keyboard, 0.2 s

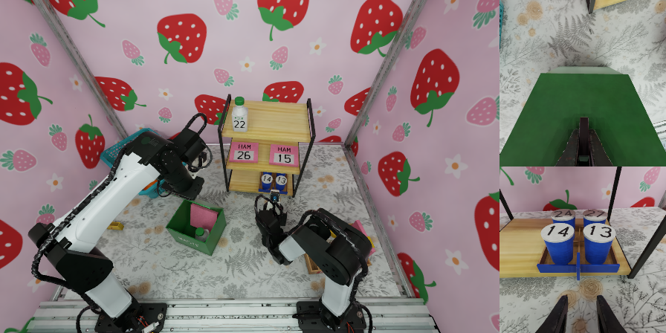R 91 729 416, 14 28 95, 99 -2 -14, 27. L -180 553 339, 5 99 16, 93 1 -36, 9. Camera 791, 0 77 63, 100 0 0

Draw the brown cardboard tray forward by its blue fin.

R> x1 L> x6
